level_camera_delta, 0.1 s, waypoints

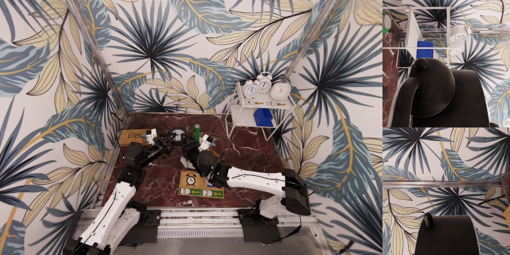R -22 561 375, -51 0 86, 0 100 0, 42. L -66 561 370, 76 1 65, 0 -100 1, 63. Camera 887, 2 79 62, 100 -3 0

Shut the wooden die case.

R500500500500499501487 L500500500501501500482
